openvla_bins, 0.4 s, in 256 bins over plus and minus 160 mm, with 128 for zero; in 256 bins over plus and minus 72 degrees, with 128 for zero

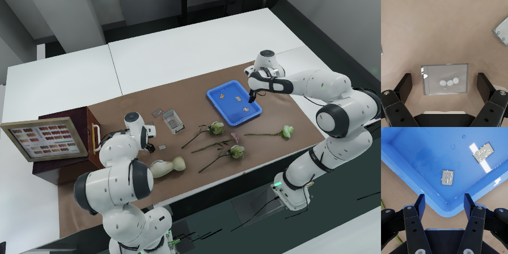R 379 -182 1291, 1 52 85, 21 -83 51, 58. L -273 131 1254, 1 52 85, 82 49 -31, 87. Camera 1150, 0 -51 -86

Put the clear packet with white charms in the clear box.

128 127 128 128 128 128 168 128 128 128 128 128 128 253
